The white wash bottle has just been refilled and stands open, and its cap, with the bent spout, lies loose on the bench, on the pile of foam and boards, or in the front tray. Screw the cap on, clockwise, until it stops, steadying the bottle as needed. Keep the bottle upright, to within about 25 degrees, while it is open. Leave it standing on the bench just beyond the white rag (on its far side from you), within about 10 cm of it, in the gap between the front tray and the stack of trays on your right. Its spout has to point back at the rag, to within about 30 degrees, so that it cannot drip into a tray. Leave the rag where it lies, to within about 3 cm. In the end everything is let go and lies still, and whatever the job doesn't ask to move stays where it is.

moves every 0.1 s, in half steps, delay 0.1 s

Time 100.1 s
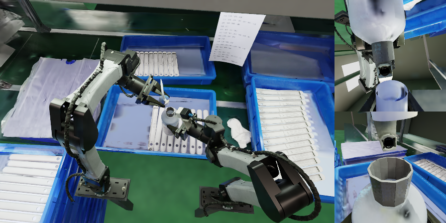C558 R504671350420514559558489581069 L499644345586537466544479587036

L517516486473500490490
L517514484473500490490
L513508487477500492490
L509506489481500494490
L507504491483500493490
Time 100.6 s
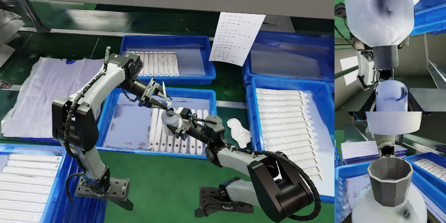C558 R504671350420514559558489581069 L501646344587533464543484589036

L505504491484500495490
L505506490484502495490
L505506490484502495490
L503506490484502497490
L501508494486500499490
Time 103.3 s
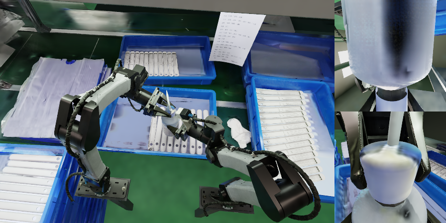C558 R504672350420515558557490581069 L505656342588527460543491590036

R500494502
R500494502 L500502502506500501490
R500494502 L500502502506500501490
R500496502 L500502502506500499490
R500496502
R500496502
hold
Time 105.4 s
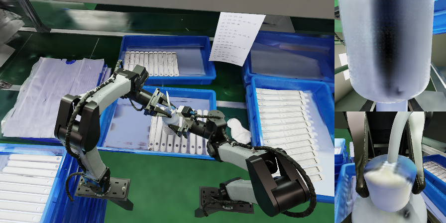C558 R504670351414515548547488587069 L505658342588527461543487589036

R491506489494460497490 L498508498
R491504489494460497490 L498506498
R493504489494460497490 L498506498
R493504487494460497490 L500506496
R495504486492460497490 L500506496
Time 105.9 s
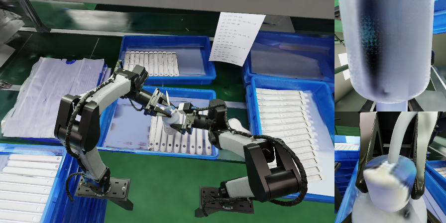C558 R503671351406517528526489596069 L505658343588527462543487590036

R495504486492460497490 L500506496
R497504486492464499490 L500506496
R497504484490470499490 L501506494
R498504482490480501490 L501506494496502504520
R498504482488486501490 L501504492496502504520
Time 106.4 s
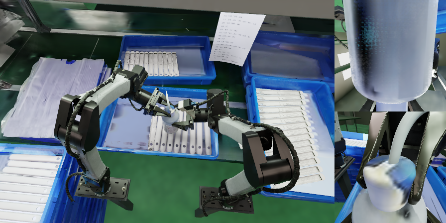C558 R502671351402520510507487599069 L505658343589527462542487590036

R501504484488490503490 L501504492496502504519
R500512478482492502490 L500496502
R500514478482498504490 L499494506
R498512480484504505490 L499494508
R501512484486520505490 L501492508
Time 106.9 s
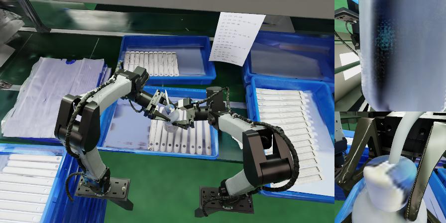C558 R502669352402520509506486599069 L505659341587529460544490589055

R501510484491534507490 L501492508
R501502492495546507490 L501492508
R501494506499554506490 L501492508
R504490520501560508490 L503494506
R508490525503562508490 L503492506
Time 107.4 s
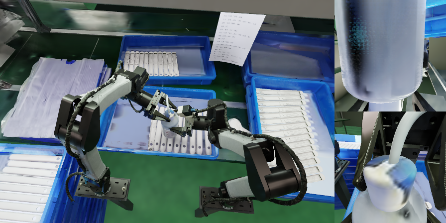C558 R502672347405518525523490597069 L505659341587529460544491589055

R512494527503566508490 L503494506
R516494525503566508490 L502494504
R518494522505568508490 L502494502
R520494522505568510490 L502496502
R522492522507568509490 L502496502
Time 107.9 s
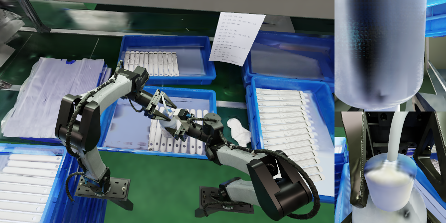C558 R501672348417517553552489585069 L505658341587529460544491589055

R526492522507568509490 L502496502
R530490521509568509490 L500498502
R534488519509568511490
R536486519511570511490
R538488517509570511490
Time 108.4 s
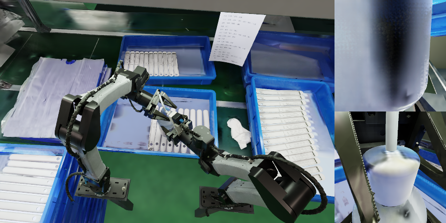C558 R501672349438514577576487563070 L505658341587528460544490589056

R540492516509570511490
R541488514509570511490
R537480515511562513490
R535470515513556515490
R533466513514542517490
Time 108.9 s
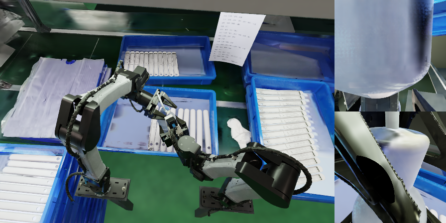C558 R502675349465513593592484537070 L506658341587528460544490589056

R531470509509530515490
R531474507507522513490
R529480505507518511490
R526480504505516512490
R524480504505516512490
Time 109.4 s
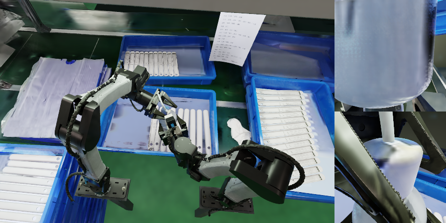C558 R503673350473509596595484528070 L506658342588528460544489589056

R522484504505514510490
R516488503505510508490
R510492501503506506490
R506498499
R502504498
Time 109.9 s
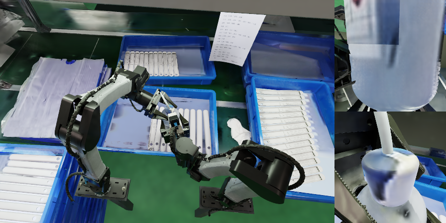C558 R506670351479505598597489521070 L506658342587528460544489589056

R500506498
R500506498
R500506498
R500506498
R500508498
R500508498
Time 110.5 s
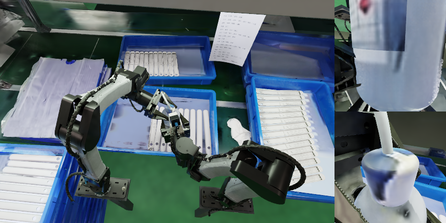C558 R507670351480505598597490521070 L506658341587528460544490589056

R500508498
R498508498
R498506498
R498506500
R500504500
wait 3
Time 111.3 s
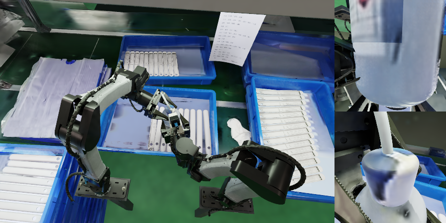C558 R507671350479506598597489521070 L505658341587528460544490589056

hold
hold
L500490502502500500494
L498482504502500500494
L498482504500500500460
L498488502500500500460
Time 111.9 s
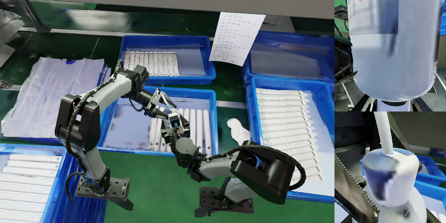C558 R507671350479506598597488521070 L505657342587528461544490589044

L500498498500500500464
L500500500500500500464
L500500500500500500464
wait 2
R500500500500498500490 L500504500
R498500500500494500490 L500508500
R498500498500486498490 L502512502
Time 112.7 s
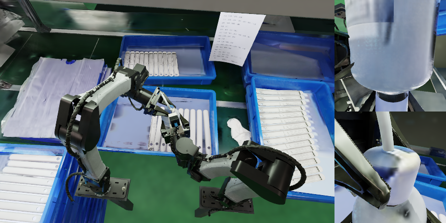C558 R506671350479506598597489522070 L505656342587528461544490589037

R496502498498478498490 L502518502
R496504498498468496490 L502522502
R492504499497460494490 L502524504
R492502497497454494490 L502524502
R490500497498452496490 L502522502
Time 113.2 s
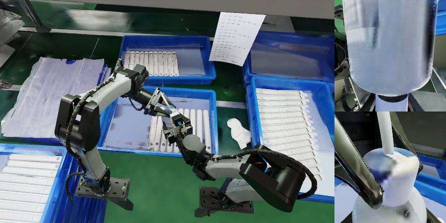C558 R506671351462508592592488538070 L505657342588528461544489589037

R488500495498450496490 L502522500
R488498495498450496490 L500522500
R487498493496450496490 L500520498
R485496491496450498490 L500520498
R483490493498450500490 L500520500
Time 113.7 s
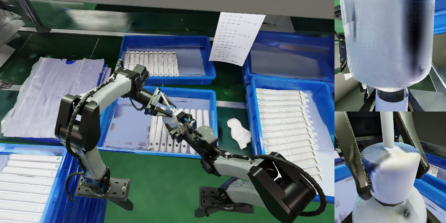C558 R506673351438514577576488563070 L506657342588527461544488589037

R482480496500448502490 L498518502
R482476498502448502490 L498516504
R484478499502450502490 L498514504
R484484497500452500490 L498508502
R486484497500454500490 L498506502
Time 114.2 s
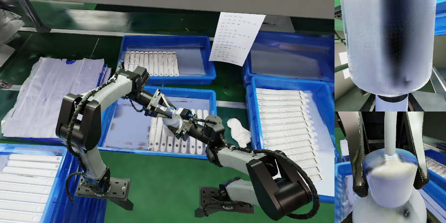C558 R505673351419516556555489583070 L506659342588527460544490589037

R488484497498458500490
R488484497498460500490
R488486497498462502490
R488486495498460502490
R490486495498462502490
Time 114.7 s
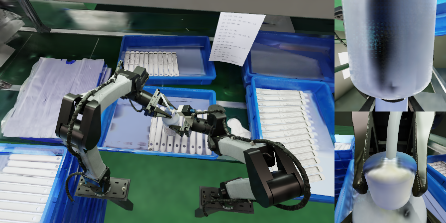C558 R503673351409518538537490592070 L505659343588528461543490590037

R491486493496462500490
R491486493496464500490
R491488493496462502490
R491488491496462502490
R491488489494462503490
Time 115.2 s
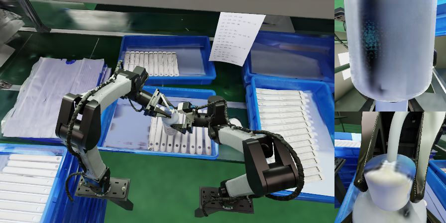C558 R503672351404520522520489597070 L505659343588528461543490590037

R493490487492464503490
R493490485492464503490
R495490484490466503490 L504500496
R494490482488466505490 L502500496
R496490482488468505490 L501500494
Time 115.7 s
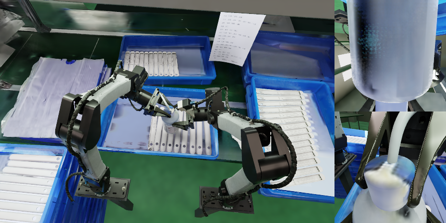C558 R502672352403523506503488599070 L505660344588528462542488590037

R496490480486470505490 L503498494
R496488476484474505490 L503498492
R496488474483476508490 L503498490494502501490
R496488474483482508490 L503496490494502501490
R496488474481488510490 L503496490492502501490
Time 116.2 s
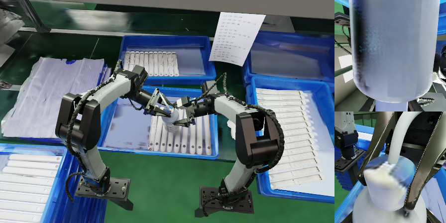C558 R502673353404526492489486598070 L505660344588529463542486589037

R496486474481492510490 L503496492492500501490
R494486480481494510490 L502496496494500499490
R495484484483496510490 L500494498
R493484487483496510490 L500494500
R493484487485498509490 L500494500
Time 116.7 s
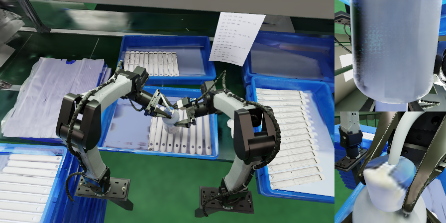C558 R502673351404526489486487598069 L505660343587529461544488589037

R495484488487498509490 L500494502
R495486492489498509490 L500496502
R495486494491500507490 L500496504
R496488496495500507490 L500498504
R498490498 L500500504
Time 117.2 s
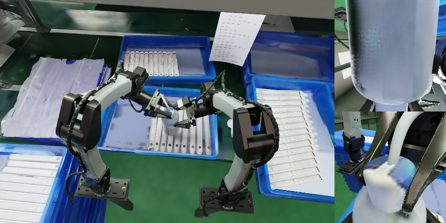C558 R502673350404523487485492599069 L505660342588528461543491590037

R498490498
R498490498
R498490498
R498492498
R498492496
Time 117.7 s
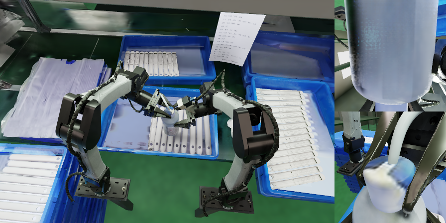C558 R502672350403523487485493599069 L505659343588527461543491590037

R500492496
R500492496
R500492496
R500494496
R500494496
